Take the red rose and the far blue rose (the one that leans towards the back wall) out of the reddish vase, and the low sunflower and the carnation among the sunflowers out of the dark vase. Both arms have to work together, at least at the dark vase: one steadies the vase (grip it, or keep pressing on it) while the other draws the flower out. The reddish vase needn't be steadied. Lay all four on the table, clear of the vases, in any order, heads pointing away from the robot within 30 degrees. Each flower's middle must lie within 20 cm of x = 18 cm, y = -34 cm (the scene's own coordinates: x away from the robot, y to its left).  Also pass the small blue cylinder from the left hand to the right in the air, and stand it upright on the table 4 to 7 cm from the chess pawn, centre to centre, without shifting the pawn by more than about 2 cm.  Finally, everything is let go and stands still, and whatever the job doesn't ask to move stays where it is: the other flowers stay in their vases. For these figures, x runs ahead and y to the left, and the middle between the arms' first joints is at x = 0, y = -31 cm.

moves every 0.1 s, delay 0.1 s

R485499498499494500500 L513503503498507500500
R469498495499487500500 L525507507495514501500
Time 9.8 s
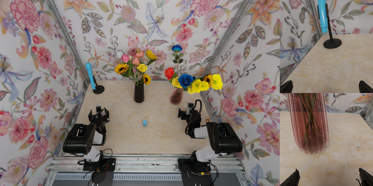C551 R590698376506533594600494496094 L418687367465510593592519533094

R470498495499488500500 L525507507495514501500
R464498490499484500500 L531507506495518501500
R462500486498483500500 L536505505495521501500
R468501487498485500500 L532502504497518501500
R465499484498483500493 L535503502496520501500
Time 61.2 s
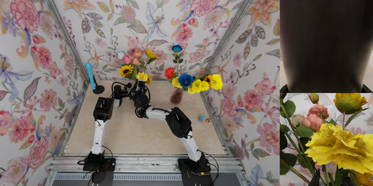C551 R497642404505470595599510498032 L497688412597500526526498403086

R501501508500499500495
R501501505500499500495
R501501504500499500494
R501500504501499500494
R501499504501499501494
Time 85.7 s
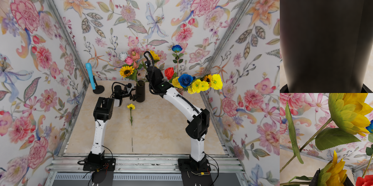C551 R525628412515522596586448499031 L497688412597500525525500403086

R536420490516507513500
R532429490515506512500
R530431491515506512500
R534427490515506512500
R529432491514505512500
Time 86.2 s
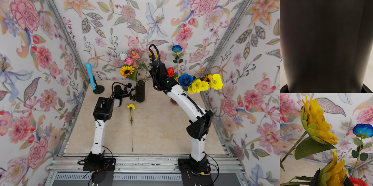C551 R530619412517521596587451495031 L497688412597500525525499403086

R536421490515506513500
R530436492514505511500
R532438493512505511500
R532442495510505510500
R527446495511504510500
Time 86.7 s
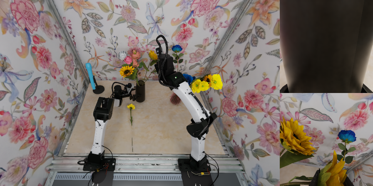C551 R537605410519518597589455491031 L497688412597500525525499403086

R523458494510504509500
R515474494508503507500
R511470494510502508500
R511465495512503509500
R511463495513503510500
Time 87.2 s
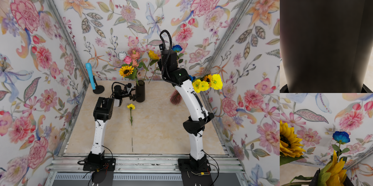C551 R541602410520520596589454491031 L497688412597500525525499403086

R511464495513503509500
R509473497510502507500
R507479497508502505500
R505481496506501504500
R504484495505501503500
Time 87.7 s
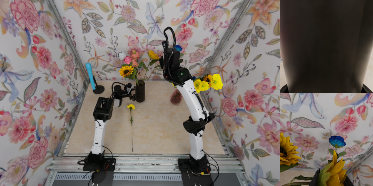C551 R543596410520514597591461487031 L497688412597500525525498403086

R503488495503501502500
R502496498
hold
R498506502
R497510503497500498500
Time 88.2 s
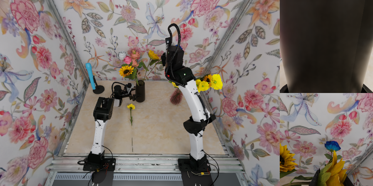C551 R544590408521509597592465483031 L497688412597500526526498403086

R497510503497499498500
R497511504497499498500
R497509504
R499501501
R499498500
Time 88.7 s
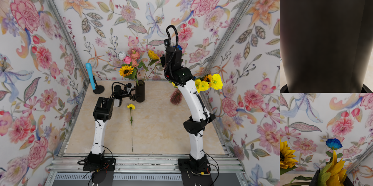C551 R544593409522511597592463484031 L497688412597500526526498403086

R499498500
R499498500
hold
hold
R499502501
R499503501
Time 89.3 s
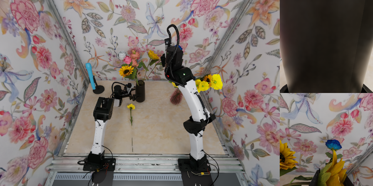C551 R544592408521510597592464484031 L497688412597500526526498403086

R499503501
R487510496496497498500 L500500500500500500514
R475518491492494496500 L500500500500500500508
R465525487489491495500 L500498500500500500506
R469521489491492496500 L501484502505500499500
